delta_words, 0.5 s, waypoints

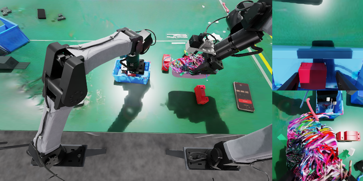R 224 391 297, -55 83 5, 9 0 100, 67. L -18 538 360, 0 99 11, 99 1 -10, 66. Camera 561, -1 90 43, 100 1 0

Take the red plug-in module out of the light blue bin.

R tipaway 0 close 10 L left 5 down 4 away 4 cw 1 close 1
